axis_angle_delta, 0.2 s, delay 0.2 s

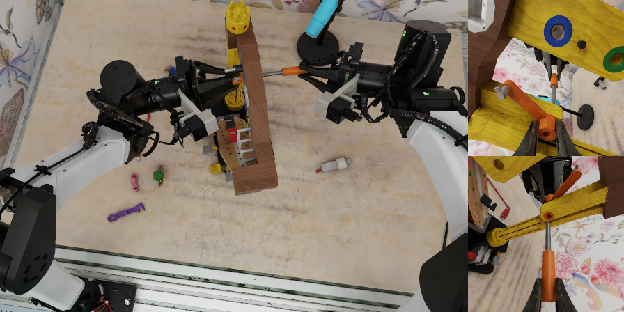R 474 -87 234, 17 96 -21, 44 12 89, 14. L 434 45 240, 32 -95 5, -34 -17 -92, 19. Camera 159 1 764, 25 4 -97, 13 -99 -1

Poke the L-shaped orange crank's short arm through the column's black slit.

right rotation: 0.49 0.80 -0.35 0.1; gripper: 0.0
left position: 0.2 0.1 -0.5; rotation: 0.17 0.82 0.55 1.4; gripper: 0.0
